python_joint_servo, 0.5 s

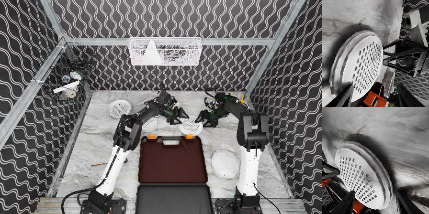R joints 2 130 100 -54 -34 9, 447 -196 32, 5 57 -82, -9 -81 -58, 66. L joints -28 147 122 -31 54 -39, 453 -88 64, -9 -86 -49, -5 -49 87, 70. Camera -123 48 879, 64 0 -77, 0 -100 0
right.servo_j([0.033, 2.271, 1.738, -0.950, -0.601, 0.157])
right.gripper.move(0.066)
left.servo_j([-0.488, 2.569, 2.126, -0.545, 0.945, -0.686])
left.gripper.move(0.070)

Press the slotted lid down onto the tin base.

right.servo_j([0.036, 2.281, 1.746, -0.968, -0.598, 0.149])
left.servo_j([-0.500, 2.626, 2.168, -0.527, 0.921, -0.714])
